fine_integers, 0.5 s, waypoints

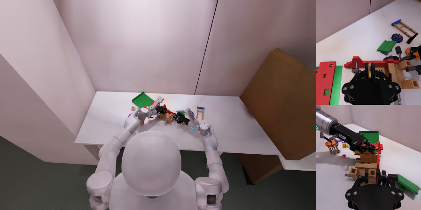R 602 -132 80, 60 77 -21, 79 -62 -1, 20. L 667 -48 86, 59 -64 -49, -72 -69 2, 7. Camera -122 -31 1109, 63 4 -78, 4 -100 -1
60178,-13193,8002,-18807,-9052,-15100,1984,66732,-4797,8597,22127,-9333,12833,687

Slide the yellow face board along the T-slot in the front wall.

60160,-13216,8002,-18805,-9055,-15119,348,66762,-4708,8740,22079,-9368,12951,1206
